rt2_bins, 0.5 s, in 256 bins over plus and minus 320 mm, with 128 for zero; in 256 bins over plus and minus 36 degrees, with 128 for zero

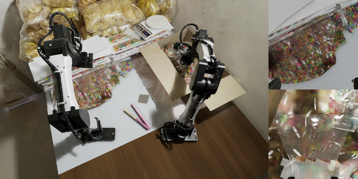R 436 -288 123, 32 19 -93, 77 -62 14, 40. L 274 276 306, 46 0 -89, 0 -100 -1, 94. Camera -198 8 896, 48 2 -88, 1 -100 -1

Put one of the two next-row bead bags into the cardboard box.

0 127 128 120 130 135 127 160 128 128 128 128 128 128 0
